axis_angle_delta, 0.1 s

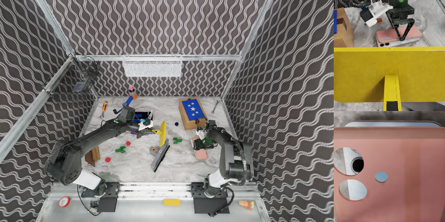R 248 -288 27, 5 22 -97, 19 -96 -20, 75. L 276 13 196, -1 -90 -43, -100 5 -9, 14. Camera -105 -61 883, 62 0 -79, 0 -100 1

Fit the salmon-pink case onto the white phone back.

right position: 1.8 0.5 0.3; rotation: -0.87 -0.25 -0.43 3.6; gripper: 6.4
left rotation: -0.64 -0.29 0.71 0.1; gripper: 0.0
